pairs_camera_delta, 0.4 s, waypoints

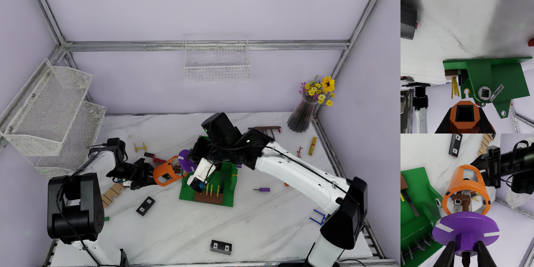R -24 81 746, -62 24 75, -72 -54 -43, 24. L -161 170 868, 75 33 57, -5 -84 54, 26. Camera 878, 0 -64 -77

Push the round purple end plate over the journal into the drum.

R: position x=-3 y=+3 z=+0 rotation rx=-0.4 ry=-0.1 rz=+0.7 grip=-24 | L: position x=+0 y=+0 z=+0 rotation rx=+0.0 ry=+0.1 rz=-0.1 grip=-26
